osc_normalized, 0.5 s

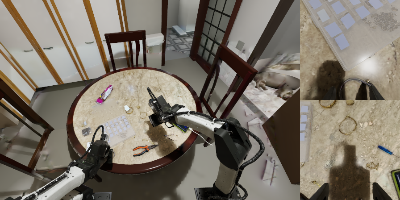R 383 -32 130, 50 28 -82, 49 -87 0, 59. L 235 253 32, 64 -3 -77, -6 -100 -1, 45. Camera -96 6 799, 69 -1 -72, -4 -100 -2

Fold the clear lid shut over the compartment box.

[0.000, 0.000, 0.000, 0.000, -0.001, -0.001, -0.27, 0.017, -0.073, 0.335, -0.047, -0.125, 0.023, -0.28]
